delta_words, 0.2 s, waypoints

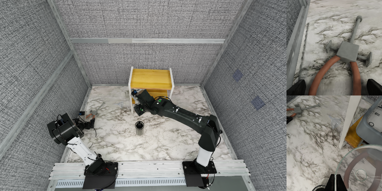R -32 652 453, -45 74 51, 75 -1 67, 4. L -433 866 481, 9 46 88, 99 0 -10, 92. Camera 882, 1 76 65, 100 -1 0

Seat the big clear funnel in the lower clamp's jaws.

R down 2 tipaway 0 close 4 L right 0 tipaway 0 open 1
